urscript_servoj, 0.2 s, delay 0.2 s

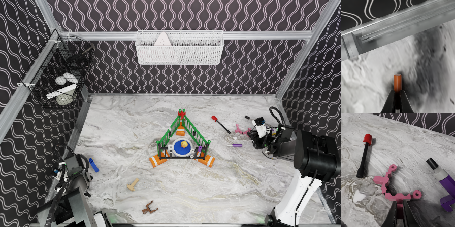R joints -18 116 49 27 -40 -29, 451 -338 26, 75 43 -50, 50 -86 2, 9. L joints 30 71 22 -17 -18 -35, 179 465 15, 18 46 -87, 93 -37 0, 9. Camera -125 56 891, 63 1 -78, 0 -100 -1
servoj([-0.3108, 2.0280, 0.8584, 0.4683, -0.7034, -0.5105]) # right
rq_move(230) # right
servoj([0.5165, 1.2470, 0.3864, -0.2973, -0.3105, -0.6190]) # left
rq_move(231) # left

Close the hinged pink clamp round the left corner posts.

servoj([-0.3108, 2.0282, 0.8575, 0.4707, -0.7034, -0.5105]) # right
rq_move(255) # right
servoj([0.5122, 1.1558, 0.4818, -0.5597, -0.2493, -0.5664]) # left
rq_move(255) # left
